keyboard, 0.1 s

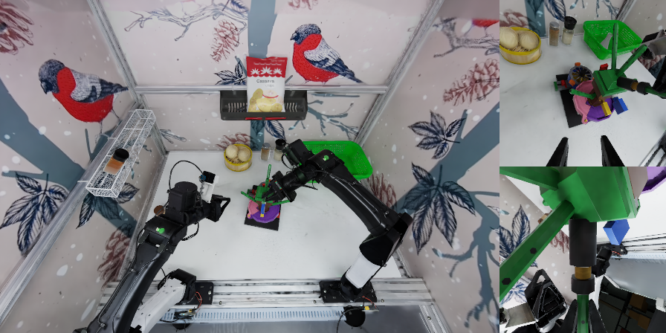R 61 605 370, -72 68 -14, 59 50 -63, 10. L -88 610 364, 57 51 64, 82 -30 -49, 29. Camera 901, 0 76 65, 100 -1 0

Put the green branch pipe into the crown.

R> x10 L> x1
